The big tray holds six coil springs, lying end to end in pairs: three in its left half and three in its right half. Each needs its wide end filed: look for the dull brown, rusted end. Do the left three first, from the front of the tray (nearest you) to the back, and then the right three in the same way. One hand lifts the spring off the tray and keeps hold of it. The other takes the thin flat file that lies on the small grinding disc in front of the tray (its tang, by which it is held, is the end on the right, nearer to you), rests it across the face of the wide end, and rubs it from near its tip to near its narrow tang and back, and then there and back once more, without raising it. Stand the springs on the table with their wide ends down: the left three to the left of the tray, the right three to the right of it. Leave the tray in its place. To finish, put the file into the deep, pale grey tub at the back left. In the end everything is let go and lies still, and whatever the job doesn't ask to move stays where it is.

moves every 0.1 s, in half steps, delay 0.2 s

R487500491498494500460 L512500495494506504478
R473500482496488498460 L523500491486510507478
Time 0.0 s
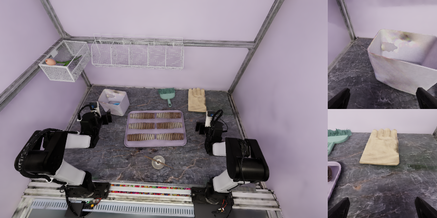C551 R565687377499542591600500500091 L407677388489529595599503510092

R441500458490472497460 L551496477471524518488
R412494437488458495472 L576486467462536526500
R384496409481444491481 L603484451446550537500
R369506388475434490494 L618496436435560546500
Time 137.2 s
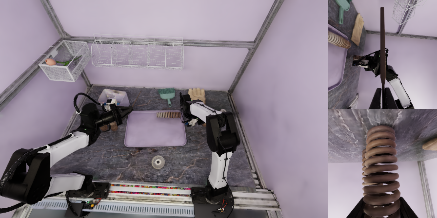C551 R573682378579556524476493597045 L461645368585507553502401511005

R501512480486500501490
R499512482488500503490
R499512484488500503490
R497510486490500505490
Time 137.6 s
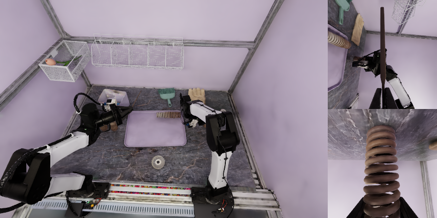C551 R574682377581554522476496597045 L461645368585507553502401511005

R497510488490500505490
R495510490492500504490
R495510490492500504490
R495510490494500504490
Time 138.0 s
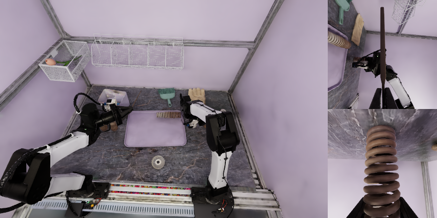C551 R574682376581554521476498597045 L461645368585507553502401511005

R496510492494500504490
R496510494494500504490
R496508494
R496508496
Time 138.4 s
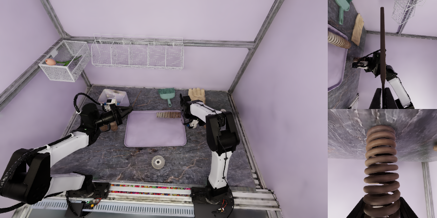C551 R574682376581554521476499597045 L461645368585507553502401511005

R496508498
R498506498
R496506498
R496506498
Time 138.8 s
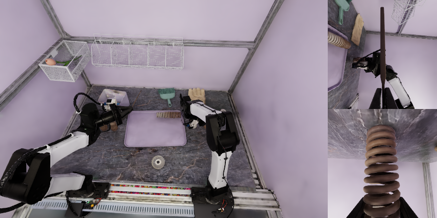C551 R575682375581555520477499597045 L461645368585507553502401510005

R498506498498498502525
R498506498498498502525
R496506500498498502523
R501488512510500497500
R501474522518500497500
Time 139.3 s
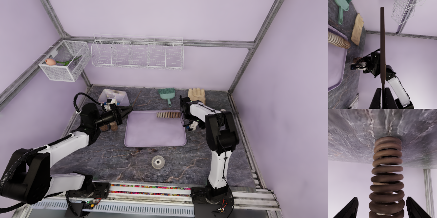C551 R574686373579558516476506597068 L461645368585507553502401510005

R501474522518500497500
R501474520516500497500
R495472514514500495500
R489472509512500495500
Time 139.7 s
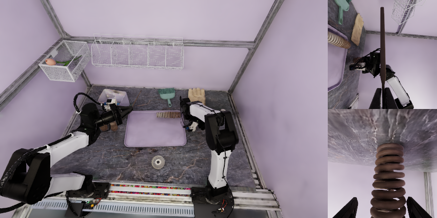C551 R574687373579559516476506597069 L461645368585507553502401510005

R472466502510502497500
R456460495508502500500
R426458495508502505500
R409464494507504512500
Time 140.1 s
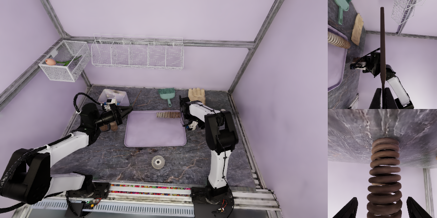C551 R572684374580557518476502597069 L461645368585507553502401510005

R390482505506508530500
R377508514505512544500
R357536525502514562500
R342552530503514574500
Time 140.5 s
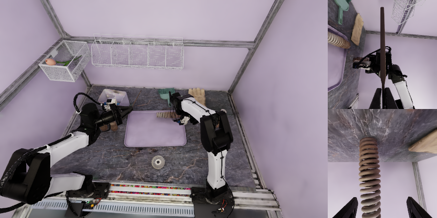C551 R557676379575562525475491596069 L461645368585507553502401510005

R325554529499512584500
R315550526498512588500
R321542519495510582500
R330538513493508577500
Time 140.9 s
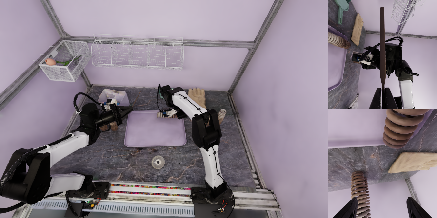C551 R534679387551581528484477596069 L461645368585507553502401510005

R366534498490506561500
R395530493489504547500
R433524490490504531500
R455520491491502521500
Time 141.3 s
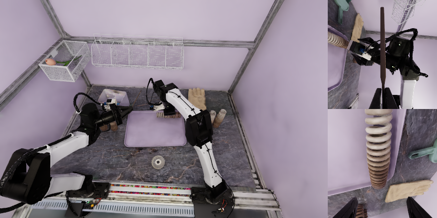C551 R512681391522593529495472596069 L461645368585507553502401510005

R469520490491502513500
R475518492493502508500
R478518493493502508500
R479520491492500506500
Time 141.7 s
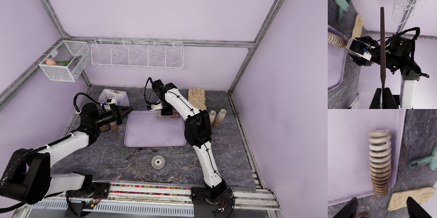C551 R509682391516595527498473596069 L461645368585507553502401510005

R481518491494500506500
R488512493
R492504497
hold
